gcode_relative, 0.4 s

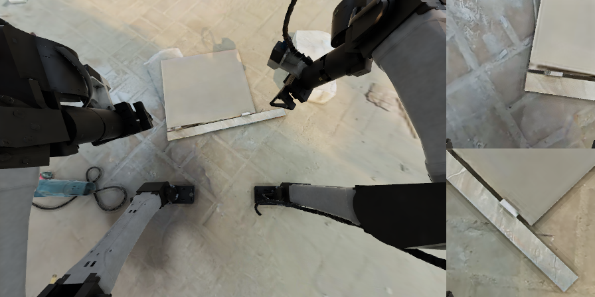R 333 -175 205, 25 35 -90, 85 -53 3, 93. L 207 256 235, 44 17 -89, 36 -93 0, 93. Camera 62 4 550, 24 1 -97, 1 -100 0

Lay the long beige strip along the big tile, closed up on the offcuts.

T1 G91 G1 X0.1 Y0.3 Z0.3 A0.1 B-0.1 C0.3 S93.1
T2 G91 G1 X0.0 Y0.0 Z0.0 A0.0 B0.0 C0.0 S93.2
